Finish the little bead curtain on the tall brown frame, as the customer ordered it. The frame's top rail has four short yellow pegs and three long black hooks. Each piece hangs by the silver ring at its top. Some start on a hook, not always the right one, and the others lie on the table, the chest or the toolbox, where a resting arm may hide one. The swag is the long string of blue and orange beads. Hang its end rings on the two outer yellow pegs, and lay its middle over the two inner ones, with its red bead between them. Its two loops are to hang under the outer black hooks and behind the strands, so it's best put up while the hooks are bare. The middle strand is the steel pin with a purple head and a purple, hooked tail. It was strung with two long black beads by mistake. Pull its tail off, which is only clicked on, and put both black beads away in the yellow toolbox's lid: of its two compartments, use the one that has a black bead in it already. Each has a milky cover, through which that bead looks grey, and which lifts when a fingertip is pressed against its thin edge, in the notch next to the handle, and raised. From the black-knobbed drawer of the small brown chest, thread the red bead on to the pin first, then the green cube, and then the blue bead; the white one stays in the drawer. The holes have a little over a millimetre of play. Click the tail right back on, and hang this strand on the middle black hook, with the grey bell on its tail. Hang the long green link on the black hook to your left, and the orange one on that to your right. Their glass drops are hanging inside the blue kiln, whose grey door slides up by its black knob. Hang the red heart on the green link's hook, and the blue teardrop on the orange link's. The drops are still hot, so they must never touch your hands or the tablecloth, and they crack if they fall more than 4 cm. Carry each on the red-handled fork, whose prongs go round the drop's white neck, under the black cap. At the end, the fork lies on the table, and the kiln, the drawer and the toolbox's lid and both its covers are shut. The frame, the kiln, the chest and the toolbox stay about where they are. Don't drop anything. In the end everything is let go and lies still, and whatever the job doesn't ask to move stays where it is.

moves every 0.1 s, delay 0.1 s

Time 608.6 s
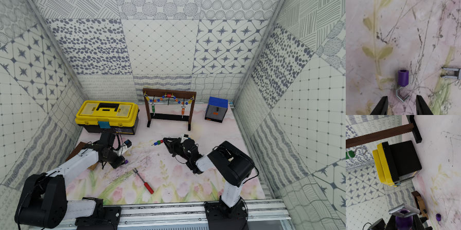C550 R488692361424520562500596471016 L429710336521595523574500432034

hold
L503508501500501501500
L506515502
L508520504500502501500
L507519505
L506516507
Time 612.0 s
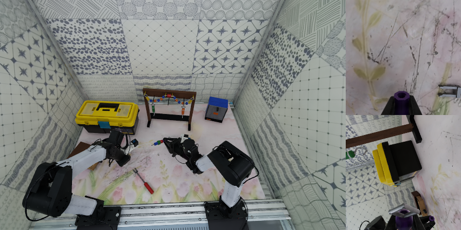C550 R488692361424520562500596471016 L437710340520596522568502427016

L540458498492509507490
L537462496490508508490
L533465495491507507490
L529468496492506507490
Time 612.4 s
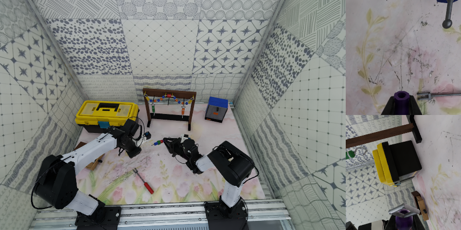C550 R488692361424520562500596471016 L454696344519597516559502419016

L521478495493505506490
L514486496494503505490
L508493496495502504490
L505494498496502503490
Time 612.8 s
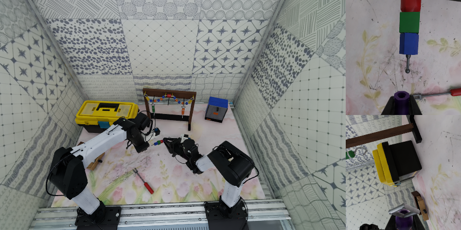C550 R488692361424520562500596471016 L462690346516598511554501416016

L506494500498502502490
L507493501
L508494502
L508495503
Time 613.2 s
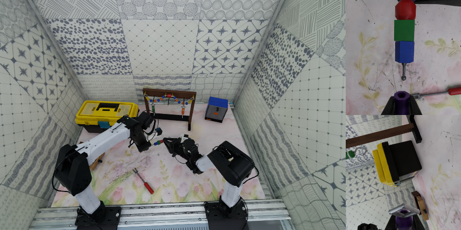C550 R488692361424520562500596471016 L464690346514599509552500415016

L508495503500501500490
L505495502
L503494501
L502493501
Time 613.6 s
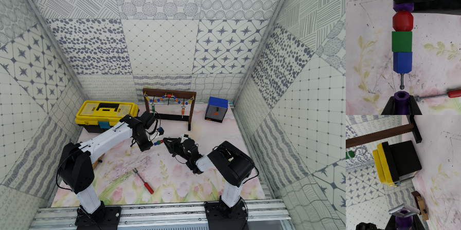C550 R488692361424520562500596471016 L466691347514599508552500414016

L502493501
L502493501
L501495500
L500498499
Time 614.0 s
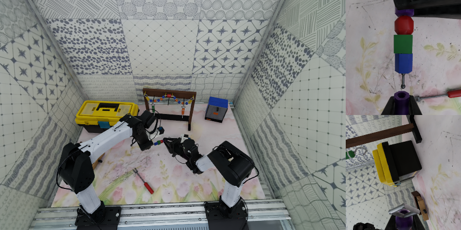C550 R488692361424520562500596471016 L467689347515599509552500414016

hold
hold
hold
hold
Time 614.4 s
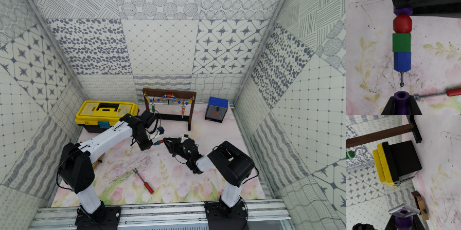C550 R488692361424520562500596471016 L467689347514599508551500414016

L502500501
L504500502500501500490
L505501503
L505501503
L504501502
L504501502500501500490
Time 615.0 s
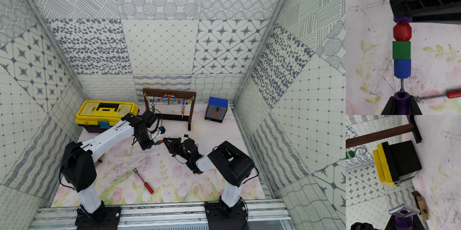C550 R488692361424520562500596471016 L468689348514599508551500414017

L504500502
L504501502
L504501501
L503501501500501500490
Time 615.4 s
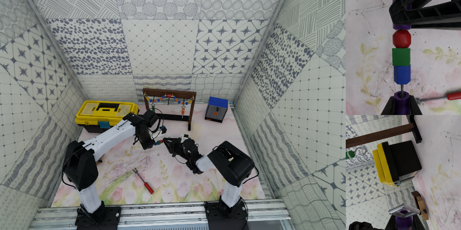C550 R488692361424520562500596471016 L470690349514599508550500413017

L503501502
L503500502
L502500502
hold
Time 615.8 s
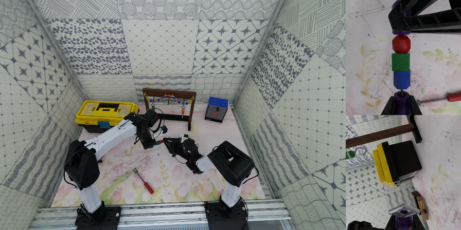C550 R488692361424520562500596471016 L471690349514599508550500413017

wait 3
L502501500
L504501501
L505501501
L505501502
